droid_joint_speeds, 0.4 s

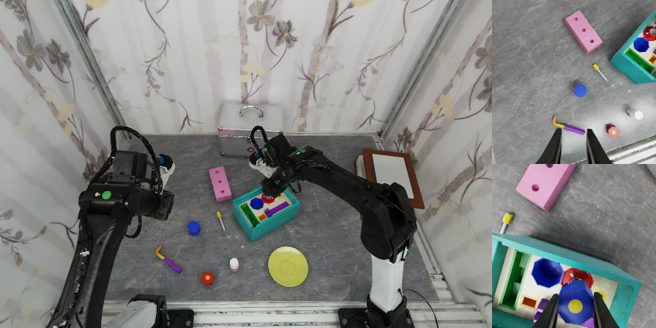R joints 35 113 97 -50 -5 -12, 376 -23 128, 25 29 -92, 74 -67 0, 35. L joints -4 62 74 -71 10 12, 243 267 263, 49 -17 -85, -33 -94 0, 25. Camera -127 59 881, 63 -1 -78, -1 -100 0

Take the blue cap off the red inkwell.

[0.01, 0.00, -0.02, 0.02, 0.02, 0.03, 1.00, 0.00, 0.00, 0.00, 0.00, 0.00, 0.00, 0.74]
